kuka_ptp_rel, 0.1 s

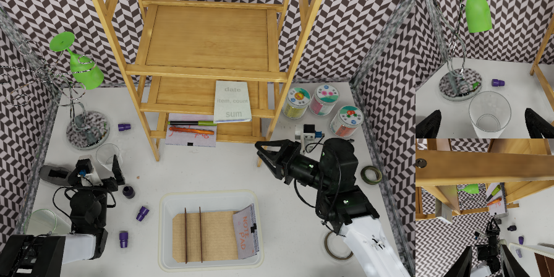R joints 10 66 49 -4 -40 74, 332 -134 275, 59 76 -28, -15 -24 -96, 35. L joints -4 91 14 70 -11 -2, 375 316 125, 98 14 -14, 14 -99 2, 95. Camera 15 -3 941, 47 0 -88, -2 -100 -1

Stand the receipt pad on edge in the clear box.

R: PTP_REL {A1 0.31, A2 0.88, A3 -0.52, A4 3.27, A5 0.67, A6 1.92}
R: GRIP(35.6)
